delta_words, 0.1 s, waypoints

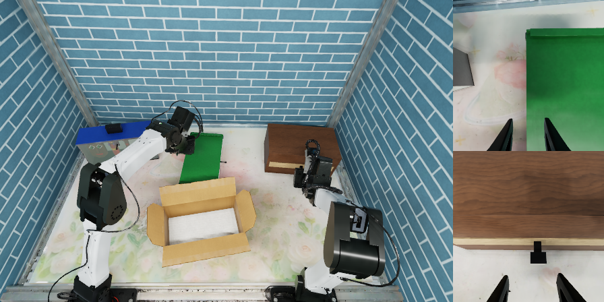R 311 786 546, 4 64 77, 100 2 -6, 47. L -146 734 624, 4 85 52, 100 -1 -7, 32. Camera 875, 2 77 64, 100 -2 0

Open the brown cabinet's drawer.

R right 7 down 2 near 3 tipright 1 L right 0 tipaway 0 close 1
